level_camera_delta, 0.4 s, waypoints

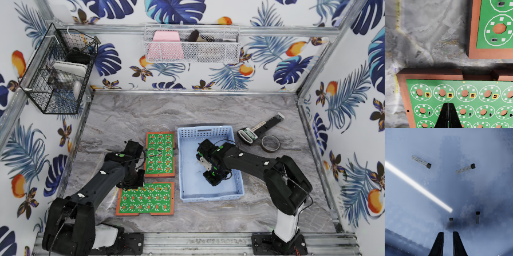R 116 954 360, -2 100 -1, 76 2 64, 12. L -214 919 324, -1 100 6, 100 1 3, 2. Camera 981, 2 84 55, 100 -2 0

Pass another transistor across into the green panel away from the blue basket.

R501500501501500500500 L501501495497500500498
